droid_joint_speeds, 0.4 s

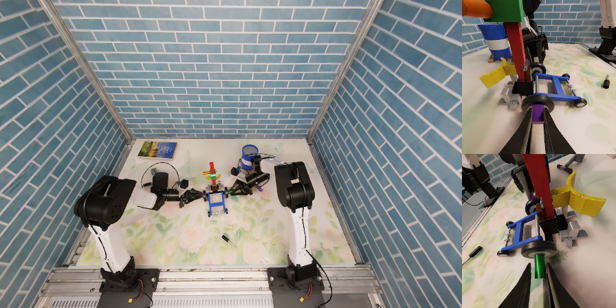R joints 13 132 87 -54 -60 -79, 347 -76 29, -26 83 -49, 94 11 -32, 23. L joints -11 116 40 36 67 36, 323 82 45, 12 -96 -25, -99 -13 1, 16. Camera -53 -58 801, 64 -1 -77, -1 -100 1

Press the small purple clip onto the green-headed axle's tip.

[-0.09, -0.01, 0.21, -0.37, 0.02, -0.18, 0.76, 0.00, 0.00, -0.01, 0.03, 0.00, -0.01, 0.68]
